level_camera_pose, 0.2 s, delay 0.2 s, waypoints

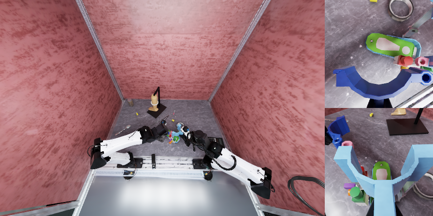R 160 696 303, -63 51 58, 66 -2 75, 14. L 5 692 303, 32 84 43, 88 -10 -46, 8. Camera 873, 1 77 64, 100 -1 0
R540674326437551558566498575014 L501673326532584543588490454008

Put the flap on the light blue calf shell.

R539674325436551557565497576000 L503675326547576544585474455000
